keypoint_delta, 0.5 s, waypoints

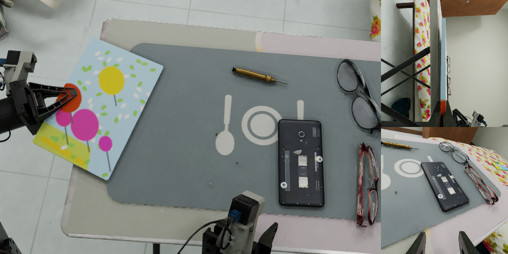R 108 811 153, 55 45 71, 84 -27 -48, 41. L -213 853 391, 94 2 35, 2 -100 0, 5. Camera 860, 0 93 36, 100 0 0

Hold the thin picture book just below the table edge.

R500501505495489510503496502 L500476499500510500499500500
